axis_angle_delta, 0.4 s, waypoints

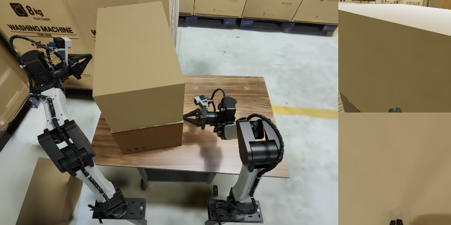R 341 -33 166, 5 100 -3, 3 -3 -100, 0. L 482 345 378, 74 -67 -4, -67 -74 7, 0. Camera -117 5 891, 55 3 -83, 3 -100 -2

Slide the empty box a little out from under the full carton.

right rotation: -0.05 -1.00 0.03 0.1
left position: -1.5 -1.3 1.2; rotation: 0.77 -0.63 -0.10 2.5
